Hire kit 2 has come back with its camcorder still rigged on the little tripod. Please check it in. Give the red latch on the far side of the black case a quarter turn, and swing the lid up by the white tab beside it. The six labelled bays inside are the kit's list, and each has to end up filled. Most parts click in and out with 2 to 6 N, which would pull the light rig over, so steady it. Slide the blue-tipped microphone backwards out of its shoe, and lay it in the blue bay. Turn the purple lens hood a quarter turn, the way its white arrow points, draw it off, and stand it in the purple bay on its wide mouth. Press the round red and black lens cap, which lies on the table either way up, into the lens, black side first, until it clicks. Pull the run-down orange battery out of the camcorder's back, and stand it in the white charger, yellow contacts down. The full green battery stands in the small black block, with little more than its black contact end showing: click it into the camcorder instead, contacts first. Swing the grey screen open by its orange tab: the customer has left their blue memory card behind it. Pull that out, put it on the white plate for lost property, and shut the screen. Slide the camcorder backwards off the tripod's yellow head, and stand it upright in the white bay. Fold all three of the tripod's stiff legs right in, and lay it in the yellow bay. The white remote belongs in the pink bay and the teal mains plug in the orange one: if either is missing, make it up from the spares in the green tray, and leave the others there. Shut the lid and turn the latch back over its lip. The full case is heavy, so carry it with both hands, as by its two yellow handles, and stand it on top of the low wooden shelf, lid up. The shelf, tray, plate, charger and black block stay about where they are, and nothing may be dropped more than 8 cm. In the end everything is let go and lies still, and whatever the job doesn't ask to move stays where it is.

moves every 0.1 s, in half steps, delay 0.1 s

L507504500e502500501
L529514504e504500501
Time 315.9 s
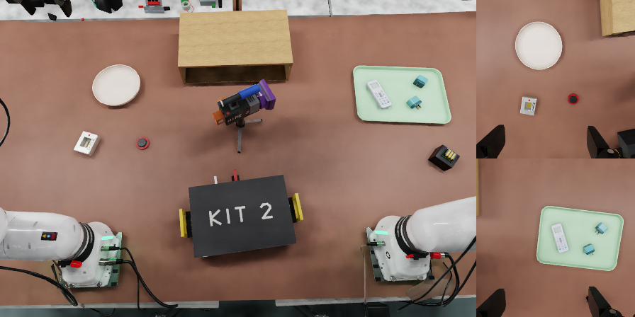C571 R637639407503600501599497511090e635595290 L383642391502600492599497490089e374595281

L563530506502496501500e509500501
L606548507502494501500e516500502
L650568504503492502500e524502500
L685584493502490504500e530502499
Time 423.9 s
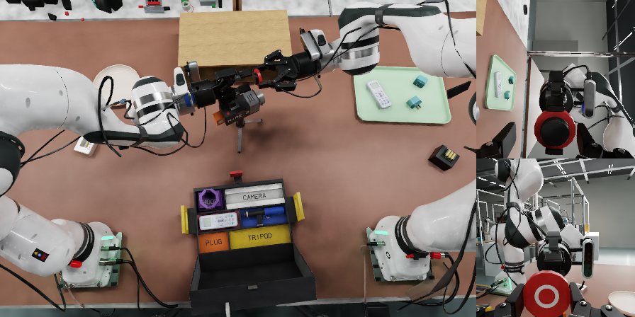C571 R512681374405500468468500595052e627608316 L509683375594501534500400501070e392599287

R552510520485498497490 L417508438
R556516521471498492490 L421512436
R546522516461494489490 L421516438506504499500
R535526510454492489490 L422516441506504499500
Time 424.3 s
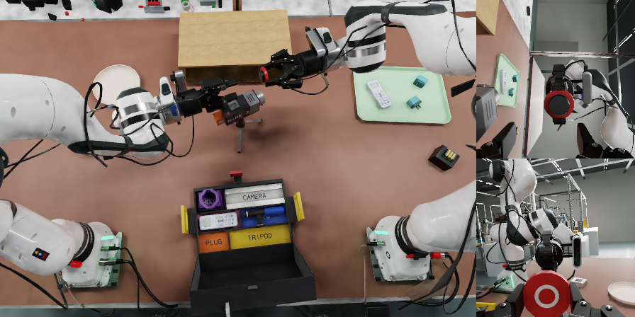C571 R518683377405502468469508595052e629609316 L499686368594501534500400502070e388596282

R524526508452492488490 L421518446507504500500
R521526508449492488490 L419520449507504500500
R520524510449492488490 L419520452507504500495
R523522509449492485490 L419522454507502500495
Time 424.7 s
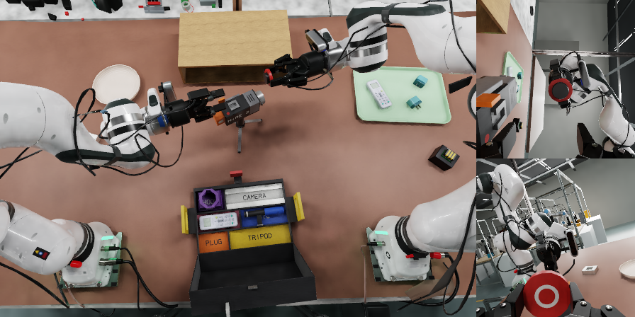C571 R521687379406502466469533589052e630611319 L490691362594501534500400503070e385595279

R523520509449492485490 L420524460507502500495
R523520509449492485490 L424526462507504500500
R521520508451492487490 L425528468507504500500
R521522508452492485490 L427532472507504497500
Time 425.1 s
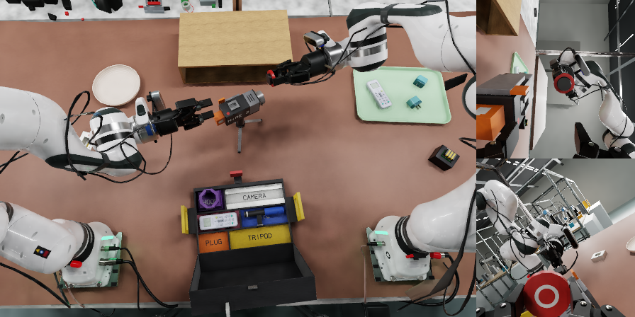C571 R524691380407502464472560575052e631614323 L478697358594501534501400502065e383595279

R521526508450490484490 L434540479507502497500
R521528508450490484490 L440552484506502499500
R521530508450490484490 L458566490506502499500
R520534507450492484490 L475576494506504499500
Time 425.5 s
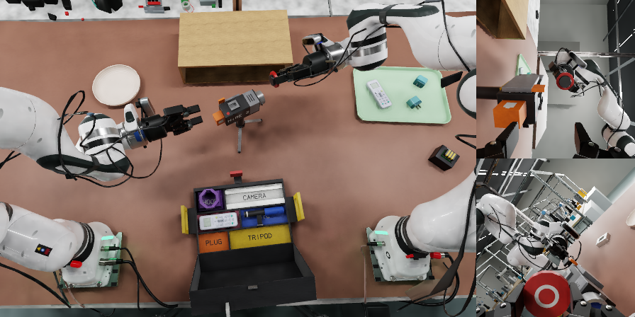C571 R526695382408502461477577560052e631617326 L470702356594501534500400502065e382595282

R518538506451492482490 L498580496504504498500
R518540506451490482490 L515584496504504498500
R518544506451490482490 L517560500504504498500
R517548507451490482490 L515538503504504498500
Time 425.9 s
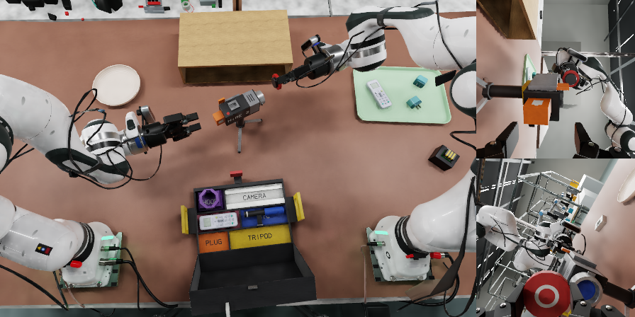C571 R529701384409502459486592535052e632622330 L469714355594501534500400502065e385599292

R515550506456492483490 L510518503
R515546503462492485490 L506504502506502499500
R512540501468492489490 L504498498506502499500
R510530500476492492490 L504498495506502499500
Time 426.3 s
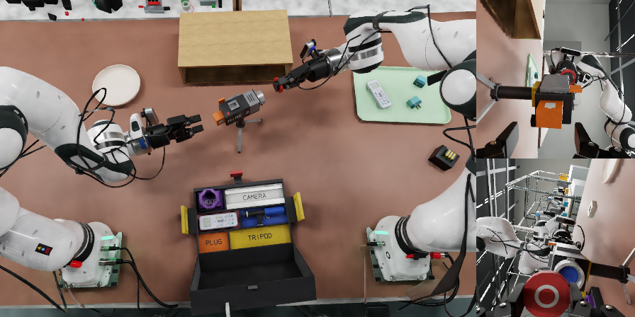C571 R531709385410502457495599516052e631627334 L470716356594501534500400502065e386602297

R508522499482492494490 L504498495
R508518496484492496490 L502500494
R508516496484494496490 L501502496
R508516496485494497490 L501504496
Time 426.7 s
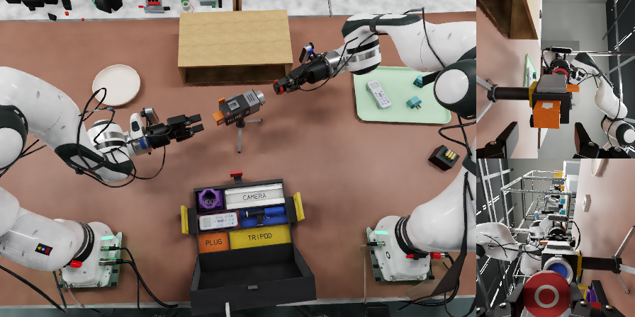C571 R532712386410502456498600508052e631631336 L470715356594500534500400500065e386602297

R509518494485494497490 L501504496
R509514494490494497490
R506508495493494500490
R505502494494494501490
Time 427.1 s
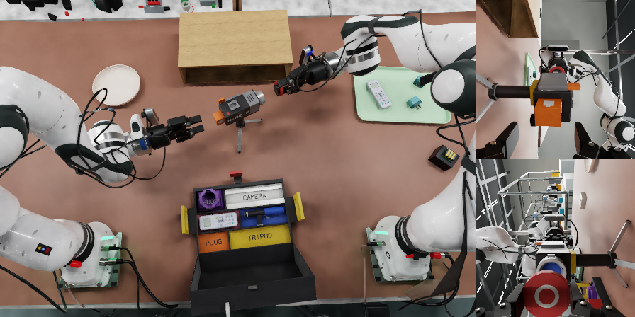C571 R532715386410502455501600502052e631632337 L471716355594500533500400500065e387602297

R503498492496494502490
R504498491497494500490
R504500491499494502490
R505500494
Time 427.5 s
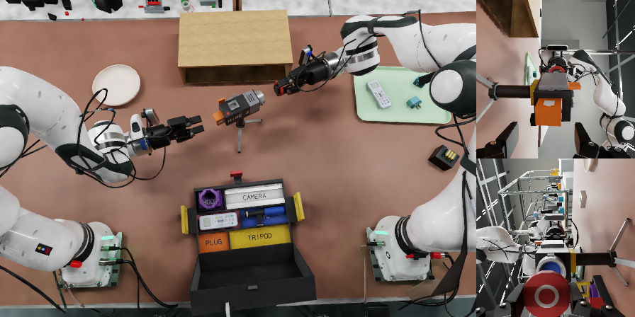C571 R533714386411501454501600501052e631633338 L471716355594500533500400500065e387602297

R502500497
hold
hold
hold
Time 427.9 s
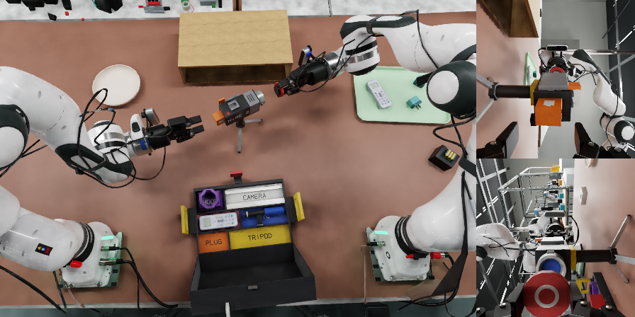C571 R533715385412501453501600501052e630633338 L471716355594500533500400500065e387602297

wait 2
R490500493 L521500505
R479500488 L539500511
R467500484 L554502517
R461500482 L559506520
R468500487 L546510521497494500500
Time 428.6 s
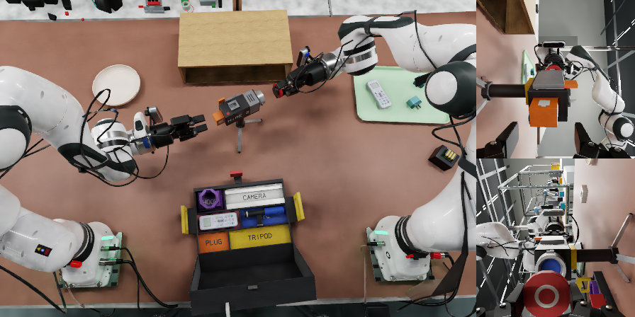C571 R531715384413501451501600500052e629634338 L475715355595498531499400498065e388603297

R467500491 L541512522496492502500
R469500495500506500490 L534514522494492501500
R468500497500508500490 L529512521496492502500
R471500499497508500490 L523510519496492502500
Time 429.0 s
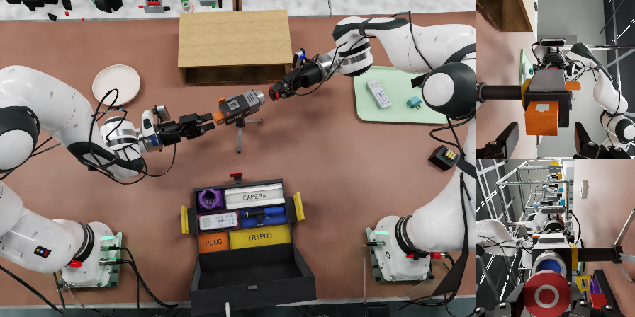C571 R528715381414501450501600501052e627634337 L480715357595498530499400498065e390604299

R471500499497508500490 L520510517496492502500
R473500500497508500490 L518510516496492502500
R471498499497510500490 L520510517494492501500
R468498499497510500490 L520510517494492501500
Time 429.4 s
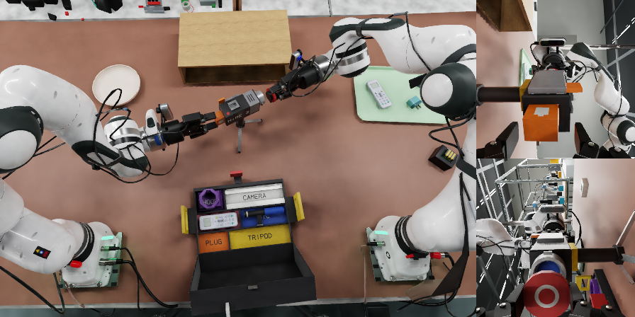C571 R526715380414501449501600501052e626634337 L483715358595498530499400497065e391604299

R473498500497510500490 L518510516494492501500
R477498501497510500490 L512510514496492502500
R483498503497510500490 L508510513496492502500
R486498505497510500490 L506510512496492502500
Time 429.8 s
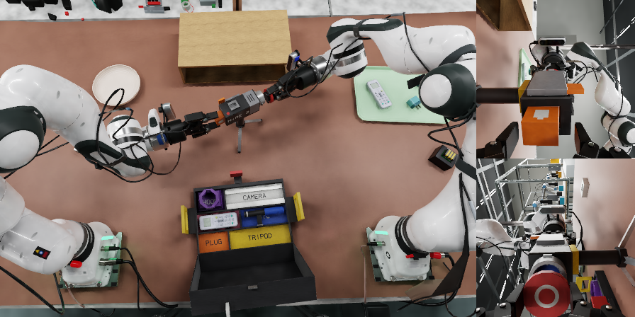C571 R523715379414501449501600501052e625634337 L484715358595498530499400497065e392605300

R486498505497510500490 L506508512496492502500
R486498505497510500490 L506508512496492502500
R492498501497508500490 L506508509496494502500
R497498498 L504506505497498500460
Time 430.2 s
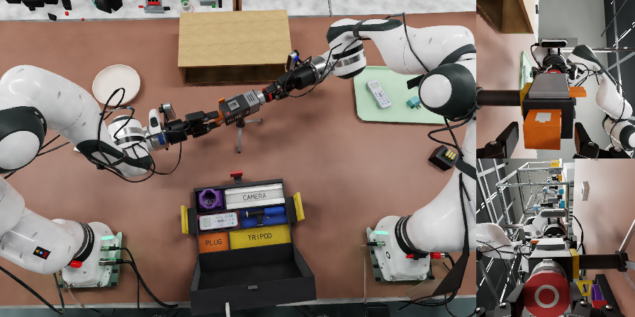C571 R522715380413501451501600500052e625634337 L485716359595499532499400498065e392605300

R501496498 L500502503497498500460
R506494499 L498502503498500499460
R506494499 L499500502498500499460
R504494501 L499498502498500499462
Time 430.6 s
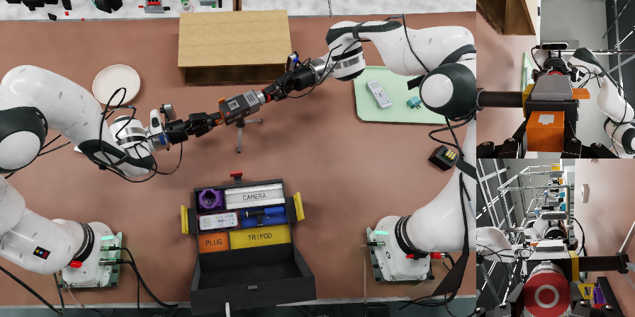C571 R521715380412500453501600499052e625634337 L485716360594499533500400499039e393605300

R501496498 L499498502498500499462
R501496496 L499498502500500500462
R501496496
R501498496
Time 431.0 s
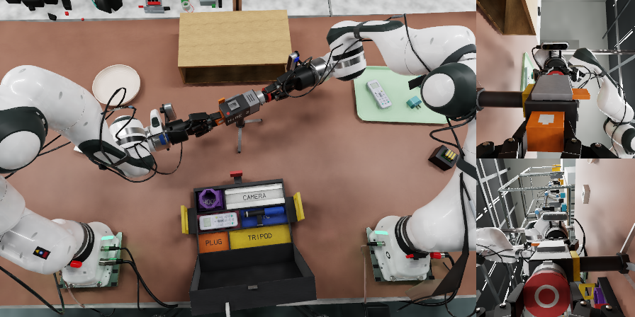C571 R522715380412500453500600499052e626633337 L485716360594499533500400499039e393605300

hold
hold
R500504500
R500504500
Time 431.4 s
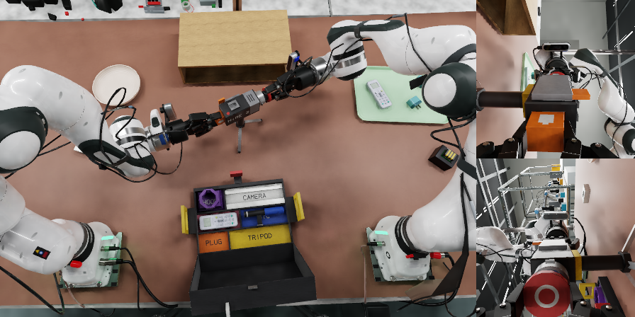C571 R522714380412500453500600499052e626633337 L485716360594499533500400499039e393605300

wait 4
R497504500
R494506501
R494506501
R496506499
R497504500
R499504502
R496504499
R493504500
R490504497
R488504496
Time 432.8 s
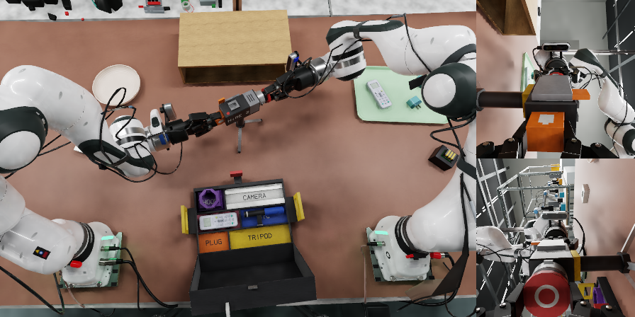C571 R521715379412501453501600500052e625633337 L485716360594499533500400499039e393605300

R485502494
R484502496
R482500494
R479500492
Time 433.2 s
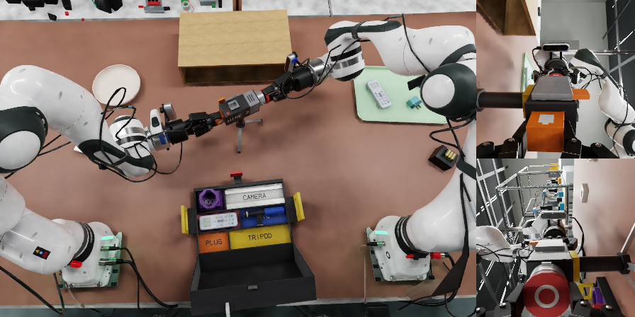C571 R520715379412501452501600500052e625633337 L485716360594499534500400499039e393605300

R481500492
R483500493
R486500495
R491500496
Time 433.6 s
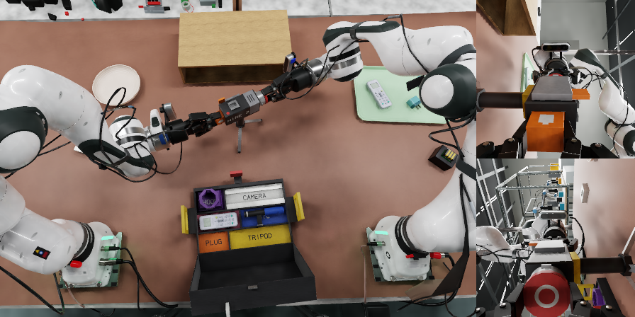C571 R519715378412501452501600500052e624633337 L485716360594499534500400499039e393605300

R491500496
R491500496
R491500496
R491500496
R491500496
R491500496
R492500494
R492500494
R492500494
R492500494
R492500494
R492500494
R492500494
R495500496500498500539
R498500499500498500539
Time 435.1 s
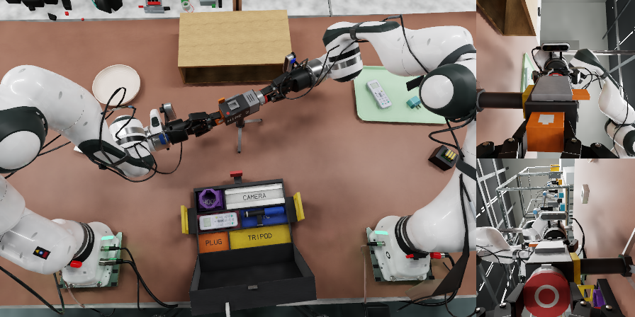C571 R519715378412501453501600500052e624633336 L485716360594500534500400499039e393605300

R498500499500498500539
R500500500500498500532
R498504499500502500518
R492506497
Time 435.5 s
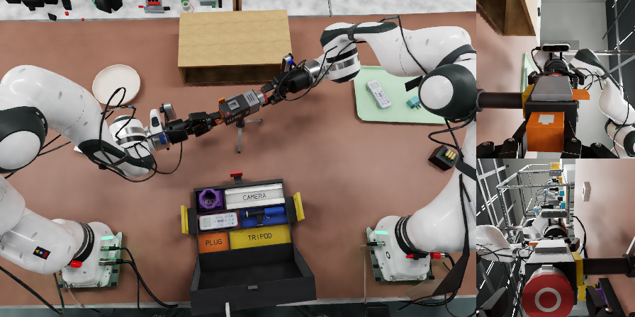C571 R516715377412501452501600500088e623633336 L485716360594499534500400499039e393605300

R483506493
R478504489
R475502490
R477500494
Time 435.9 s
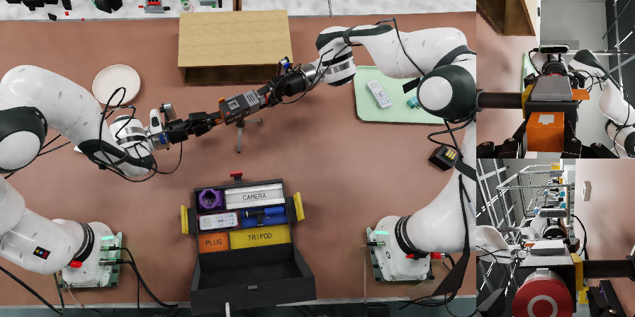C571 R511716373412500452501600499090e622632336 L485716360594499534500400499039e393605300

R490498503
R503498510
R511498515
R514498518
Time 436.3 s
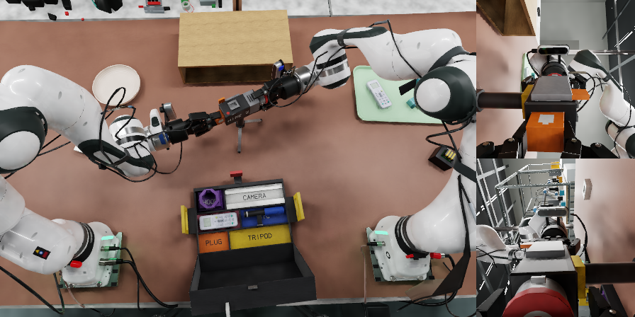C571 R508716371412500452501600499090e620632336 L485716360594499534500400499039e393605300

R516498516
R516498516
R516496516502502501460
R514496515502502501460
R509496509502500501460
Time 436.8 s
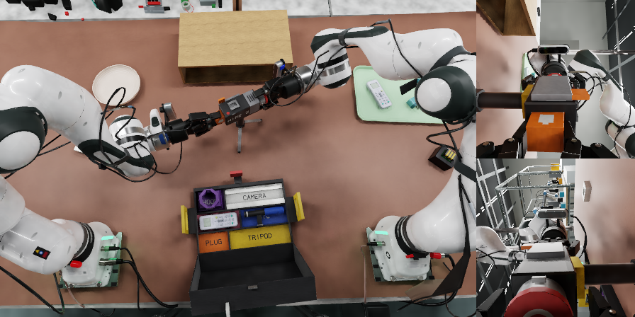C571 R510716373412500453501600500074e621632336 L485716360594499533500400499039e393605300

R505496504499500502460
R500498497500498500460
R500498497500498500460
R500498497500498500460
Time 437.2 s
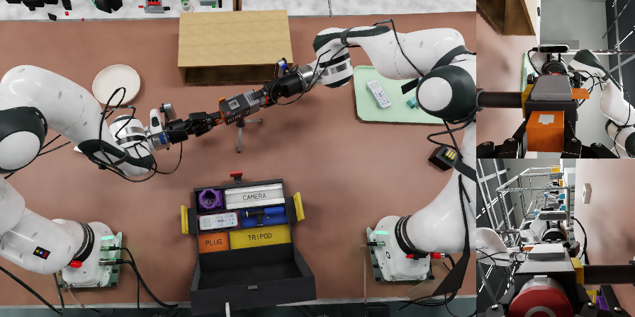C571 R510716374411500454500600500063e621632336 L485716360594499533500400499039e393605300

hold
hold
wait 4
L494500495
L489500495
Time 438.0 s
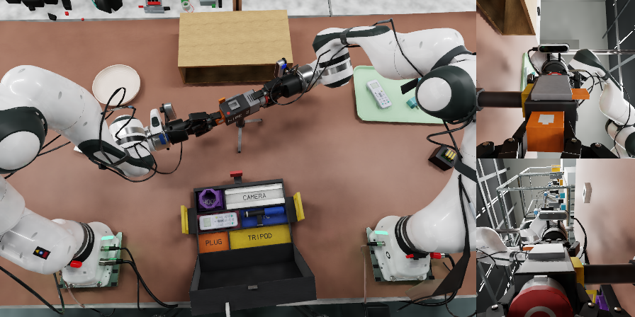C571 R510716373412500453500600500063e621632336 L485716360594499533500400499039e392605300

L483500490
L477500488
L466502483
R503498502 L456502478
R505498506 L449502478
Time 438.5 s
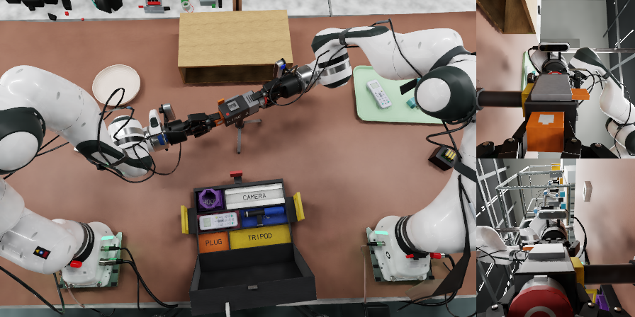C571 R509716372412500453500600500063e621632336 L484716359595500532500400499039e392604299

R507498507 L448500480
R505498506 L456500483
R505498506 L469500488
R502498504 L476498492
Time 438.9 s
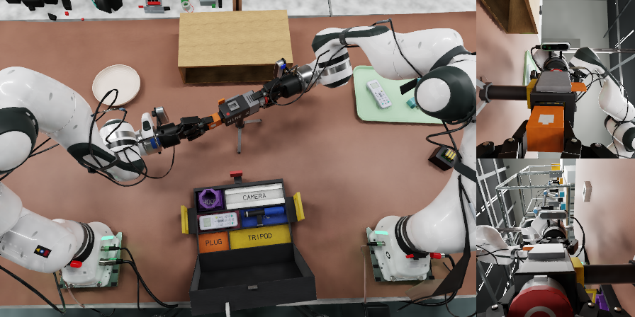C571 R510716373412500453500600500063e621632336 L478716356595500533500400500039e390603298

L477496494
L477494494
L475494494
R497498498 L476494495
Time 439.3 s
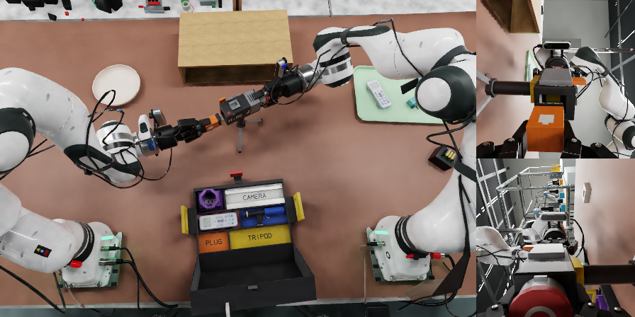C571 R511716374412500453500600500063e621632336 L476717354595501532501400501039e389603297

R497498498 L481494499
R497498498 L486494499
R497498498499500502527 L489494502
R497498498499500502527 L490494503
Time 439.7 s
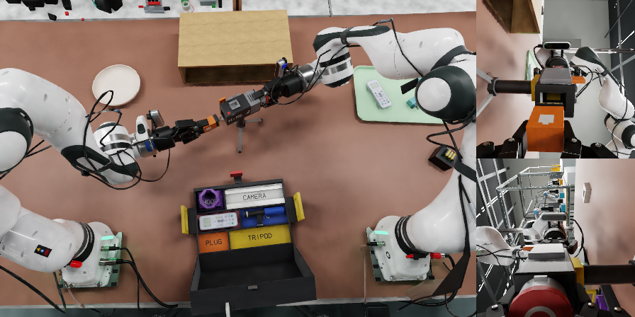C571 R511716374412500453500600500063e621632336 L475717353595501533501400501039e388602297

R497498498499500502527 L490494503
R497500498500500500523 L490494503
R500506500498500499508 L492496501
R503510500 L494498501
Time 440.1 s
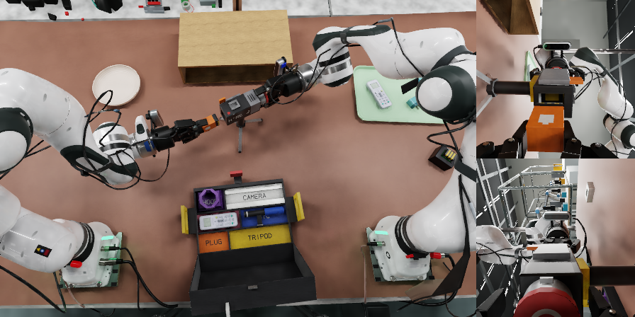C571 R510714373412499453499600500090e621632336 L474716354594500533500400500039e388602297

R503510500
R503510500
R501510498
R501510498
R501510498
R501510498
R501510498
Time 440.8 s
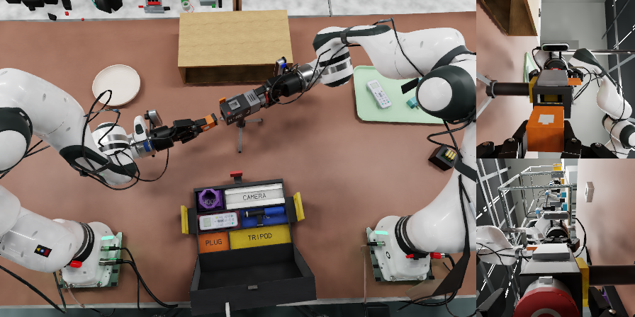C571 R510715373412499453500600499090e621632336 L473716354594499534500400499039e388602297

R500508500
R500504500
hold
hold
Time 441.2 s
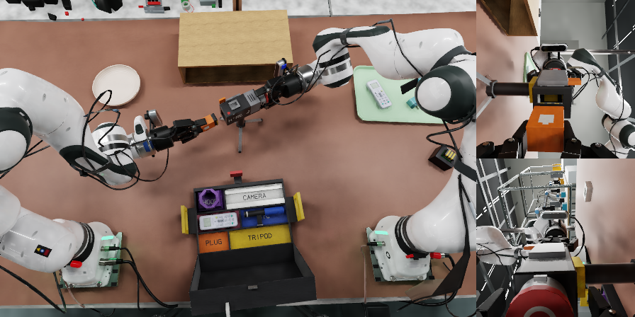C571 R510716373412499453500600499090e621633336 L473716354594499534500400499039e388602297

hold
R524500515 L474504496492500504490
R551500529 L447506491487500508490
R560498533 L437506492486500509490
R576490538503500502500 L425504495479500512490
R583486535503500502500 L421504500474498516490
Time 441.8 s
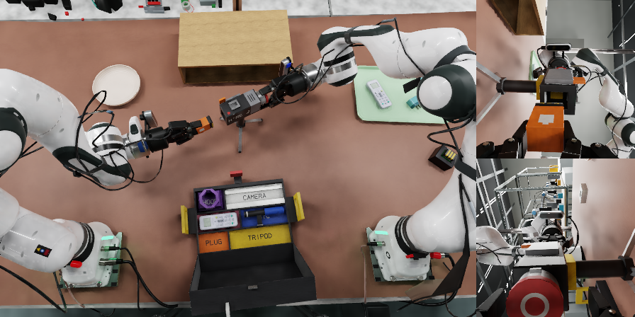C571 R516718376411501454502600500090e623633337 L468718352595504532503400503039e386601295

R572484527 L432502503475498514490
R576486508508498496500 L428500505474496516490
R579486490514496491500 L426502503473496517490
R588486474519496487500 L419506503470496521490
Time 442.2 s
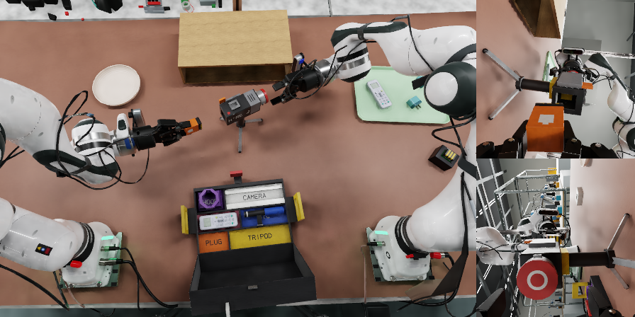C571 R528719381411504454503600501090e628632337 L458719352594515531511402514039e381597288

R574480469518496488500 L435502505477494515490
R578480463518498488500 L432502505477494515490
R586484459519498487500 L429504503474492516490
R595490457522498484500 L420508504472492519490
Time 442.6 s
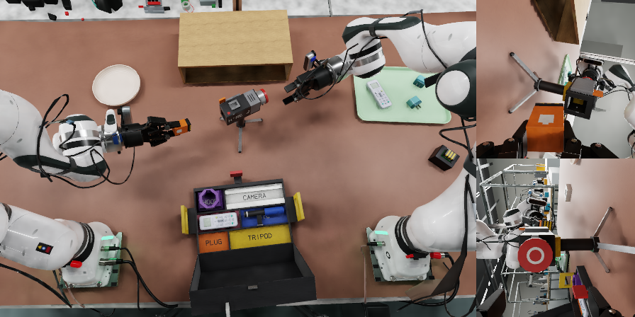C571 R540719379413514453511599510090e631625333 L448721352592529528521406527039e377594280

R578492463518500486500 L434502507478492514490
R579492466518500486466 L433500508478492514490
R581494462521500485466 L429504506476492517490
R590496461523500482467 L419508506472490519490
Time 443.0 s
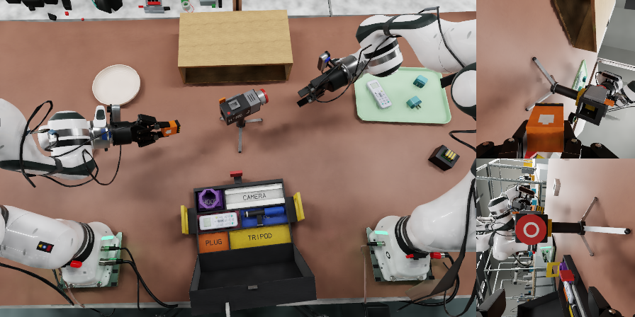C571 R550719376415523453517597517082e633619328 L439722352589538526528411536039e374593275

R575494465519500487483 L434502507479490515490
R577492464519500487500 L433500508479488515490
R581492462521498485500 L429504506477488518490
R591496462523498482500 L420506504473488520490
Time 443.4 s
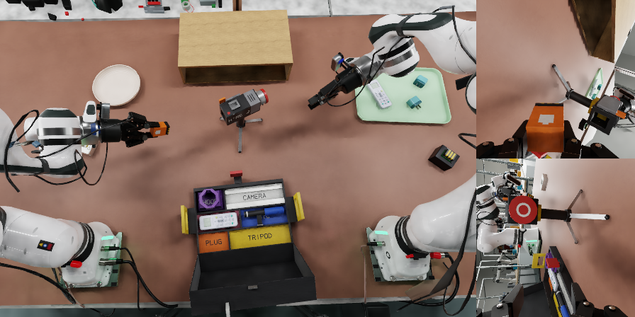C571 R562721373417533455524594525056e635613322 L429724352584549524534418546039e372592270

R573494467519498487500 L435502508479488515490
R576492466519498487500 L434500509479486515490
R580492464521498485500 L430504509478486516490
R588496463522498484500 L419506506475486521490
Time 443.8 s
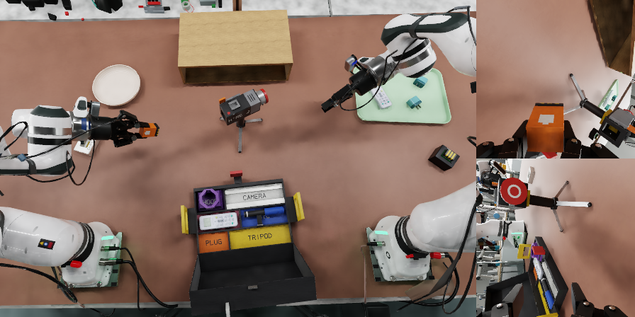C571 R575722370422545456532589534056e637607315 L419726351577560520540429557039e370592265

R571492467519498487500 L434502509481486516490
R575492465519498487500 L433500511483486517490
R580494464521496485500 L430502511482484519490
R590496461522496484500 L421506510478484521490
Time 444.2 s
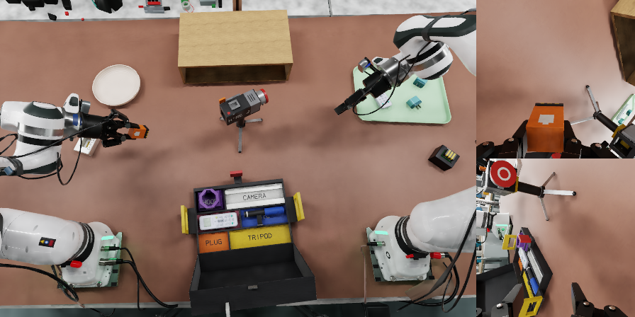C571 R586723367426553459537584540056e638603309 L410728351571568518544437564039e369592263

R571492467519498487500 L436502513483484517490
R573490467519498487500 L432500515483484517490
R577492464519496484500 L429502516482484519490
R588496463520494482500 L419504516479482522490
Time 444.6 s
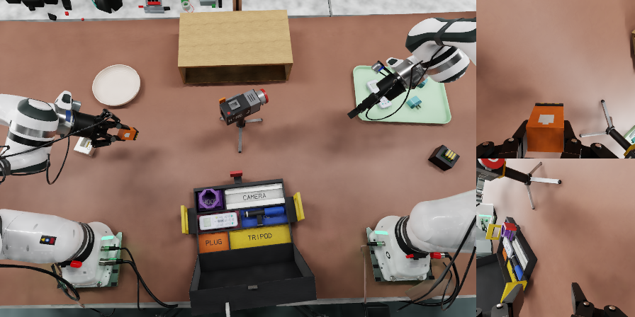C571 R597724365431562462543577547056e639600303 L400729350563576514546448572039e369592261

R571492467517496487500 L436500518486484517490
R572492465518496488500 L433500518486482517490
R576494466519494487500 L429502516484482518490
R587496464522494484500 L421504514481480523490
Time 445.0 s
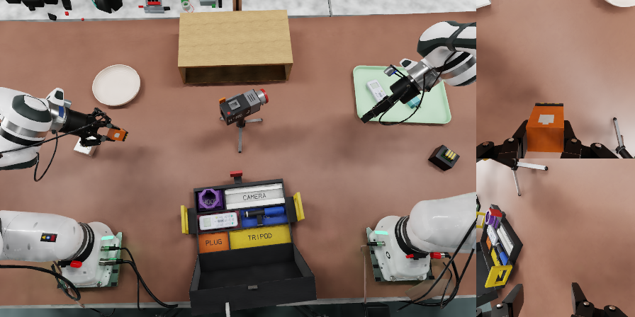C571 R611725361438571465548569555056e639597296 L389731350554584510546461579039e369592260

R569494469518496486500 L437502516484484518490
R571492467518494486500 L436502518486482519490
R575492465519494484500 L431506517485482521490
R586494463522492484500 L422510516482480524490
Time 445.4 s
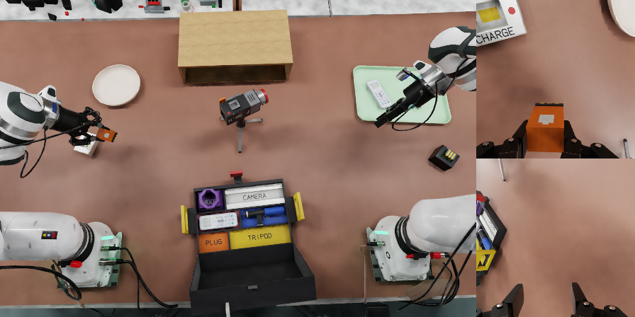C571 R621725359445577468551561560056e640595291 L381732350545589507545470584039e369592260

R568494467518494488500 L437508516486484519490
R570492464518494488500 L434510517486484519490
R575494465518494486500 L429514516485482521490
R585496465520492482500 L419518516483480527490
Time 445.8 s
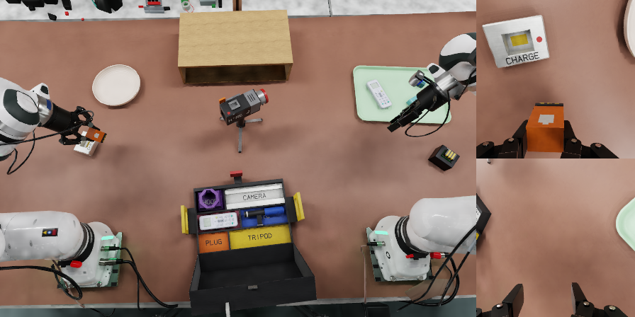C571 R633726356452583473554553566056e640593285 L371732350536593505541480589039e369592260

R565494468517494487500 L434516519485484521490
R566494466518494486500 L433520521485482521490
R572494465516492484500 L429524520484482523490
R583496464518490481500 L417528519483480527490
